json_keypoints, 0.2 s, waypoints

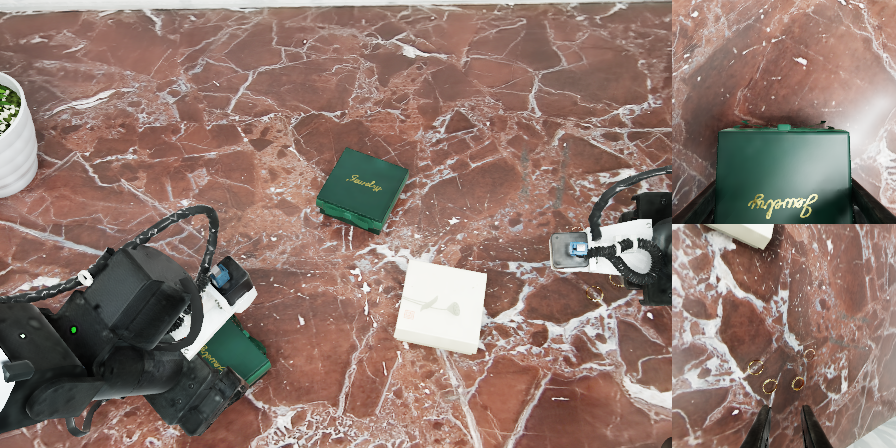R 255 -306 94, 44 18 -88, 89 1 45, 23. L 172 115 34, 36 -39 -85, -73 -68 0, 84. Camera -119 -12 727, 55 0 -83, -1 -100 0
{"right": {"points": [202.7, -327.8, 199.2, 235.8, -306.3, 83.8, 274.6, -305.8, 103.2]}, "left": {"points": [129.5, 161.5, 135.7, 134.2, 79.3, 34.1, 210.5, 150.4, 33.5]}}

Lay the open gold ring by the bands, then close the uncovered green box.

{"right": {"points": [202.7, -327.8, 199.2, 235.3, -306.2, 83.6, 274.6, -305.7, 103.2]}, "left": {"points": [130.4, 161.1, 131.8, 135.8, 79.2, 30.4, 210.6, 148.7, 29.7]}}
